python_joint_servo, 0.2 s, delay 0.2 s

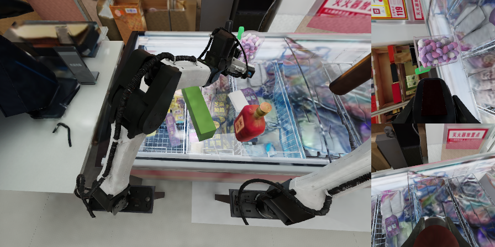R joints -47 126 132 -42 -27 -18, 460 -617 281, 83 -21 -52, -25 -97 0, 27. L joints -36 135 97 16 1 91, 536 -157 115, 75 -55 -37, -29 23 -93, 44. Camera 23 10 545, 42 3 -90, 4 -100 -2
right.servo_j([-0.823, 2.205, 2.300, -0.725, -0.480, -0.323])
right.gripper.move(0.027)
left.servo_j([-0.624, 2.348, 1.693, 0.278, 0.011, 1.588])
left.gripper.move(0.044)

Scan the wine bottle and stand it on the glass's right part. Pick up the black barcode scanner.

right.servo_j([-0.825, 2.174, 2.141, -0.592, -0.522, -0.321])
right.gripper.move(0.008)
left.gripper.move(0.020)
